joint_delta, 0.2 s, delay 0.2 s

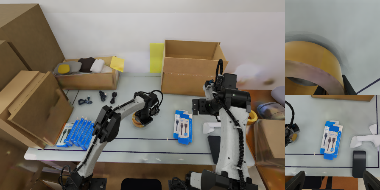R joints -13 76 97 -83 -7 -11, 273 -307 304, 48 2 -87, 0 -100 -2, 94. L joints -39 137 117 -71 0 15, 356 -27 23, -2 1 -100, -81 -59 1, 23. Camera -128 -42 850, 66 3 -75, 3 -100 -1

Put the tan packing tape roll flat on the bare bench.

L490500483520499500477
